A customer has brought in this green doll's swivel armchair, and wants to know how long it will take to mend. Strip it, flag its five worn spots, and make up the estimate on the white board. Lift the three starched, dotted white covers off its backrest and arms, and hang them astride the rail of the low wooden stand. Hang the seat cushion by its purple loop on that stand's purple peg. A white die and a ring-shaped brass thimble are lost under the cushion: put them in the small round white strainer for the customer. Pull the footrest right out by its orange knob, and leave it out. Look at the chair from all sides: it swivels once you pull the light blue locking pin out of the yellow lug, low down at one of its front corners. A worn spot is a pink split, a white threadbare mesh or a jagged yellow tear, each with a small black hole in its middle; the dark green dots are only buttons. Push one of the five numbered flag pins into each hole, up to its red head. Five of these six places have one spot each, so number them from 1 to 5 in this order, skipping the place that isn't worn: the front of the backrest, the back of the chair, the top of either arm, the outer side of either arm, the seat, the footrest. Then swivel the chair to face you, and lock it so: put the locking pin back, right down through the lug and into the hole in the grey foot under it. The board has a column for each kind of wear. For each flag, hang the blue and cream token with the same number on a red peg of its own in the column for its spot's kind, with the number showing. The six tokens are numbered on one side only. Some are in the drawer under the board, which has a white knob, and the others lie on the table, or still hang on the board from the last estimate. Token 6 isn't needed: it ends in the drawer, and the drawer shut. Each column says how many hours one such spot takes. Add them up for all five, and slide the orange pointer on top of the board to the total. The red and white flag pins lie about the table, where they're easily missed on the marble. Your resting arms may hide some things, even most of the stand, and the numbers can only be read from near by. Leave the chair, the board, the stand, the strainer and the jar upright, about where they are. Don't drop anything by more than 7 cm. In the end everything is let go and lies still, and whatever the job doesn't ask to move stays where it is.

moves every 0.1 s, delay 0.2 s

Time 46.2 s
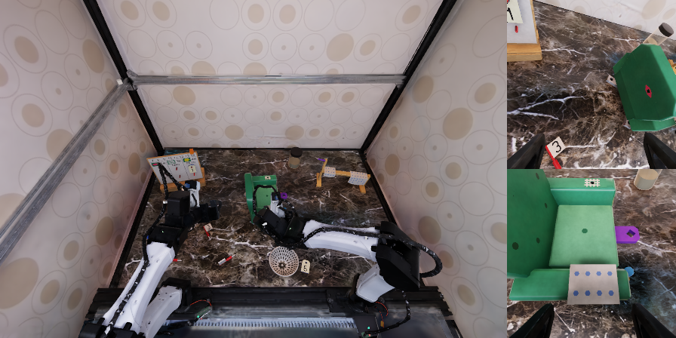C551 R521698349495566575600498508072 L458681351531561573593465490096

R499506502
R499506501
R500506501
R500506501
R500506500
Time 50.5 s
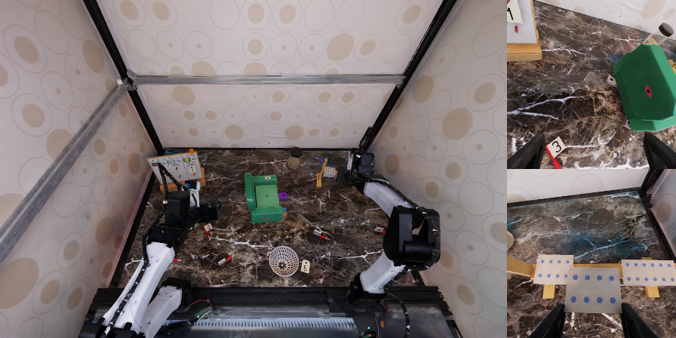C551 R605694398514571570598499482051 L458681351531561573593465490096

R499490513506497500500
R497490511505497500500
R497490510505497500500
R498490510505498500500
R498490510505498500500
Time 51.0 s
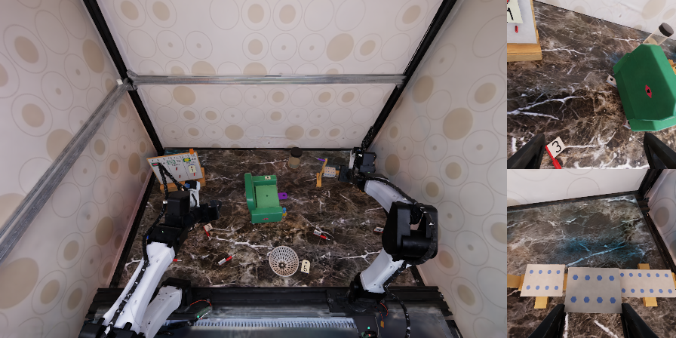C551 R607695400514570570598499482051 L458681351531561573593465490096

R498489511505498501500
R498491510505498500500
R499494509505499500500
R499499506503499500500
R499504504
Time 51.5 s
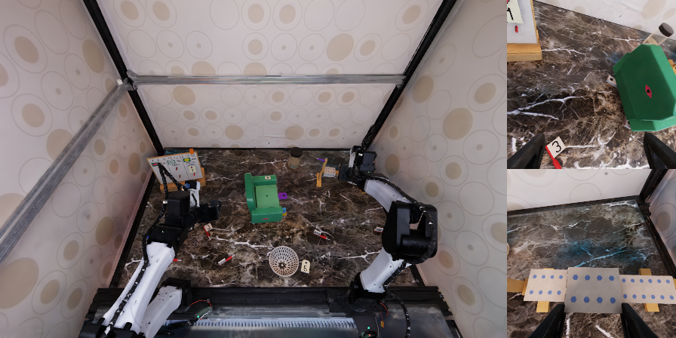C551 R606693402513568573599499483051 L458681351531561573593465490096

R499507501
R499508499
R499508498
R499507498
R499505498
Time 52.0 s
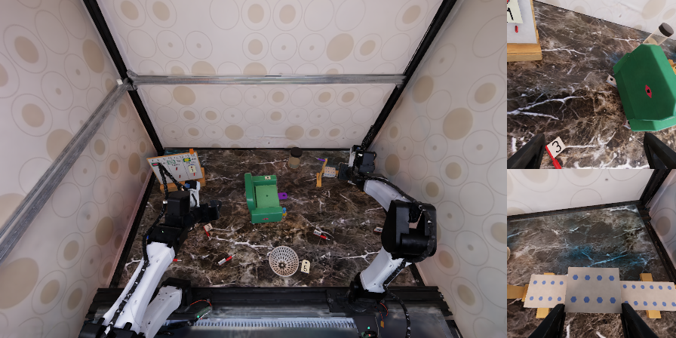C551 R606694403513566574599500483051 L458681351531561573593465490096

R499505498
R499505498
R499505498
R499505498
R499503499
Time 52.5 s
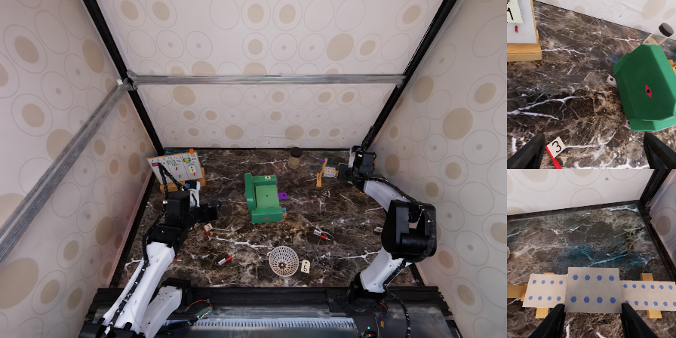C551 R606695403513566574599500484051 L458681351531561573593465490096

hold
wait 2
R500503498499501500500
R501506496
R501509497
R501510498
